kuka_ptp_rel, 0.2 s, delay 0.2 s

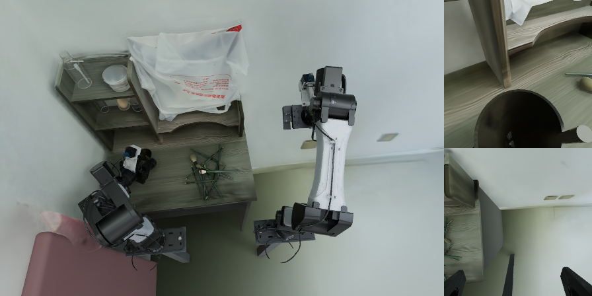R joints -14 76 97 -83 -6 -10, 273 -278 304, 47 0 -88, -3 -100 -1, 94. L joints 34 82 18 20 57 39, 297 263 72, 80 -47 -38, -51 -86 0, 45. Camera -152 -14 965, 47 -2 -88, -8 -100 -2

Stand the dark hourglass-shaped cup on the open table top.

R: GRIP(94.6)
L: PTP_REL {A1 0.00, A2 0.20, A3 0.15, A4 0.06, A5 0.00, A6 0.00}
L: GRIP(38.7)
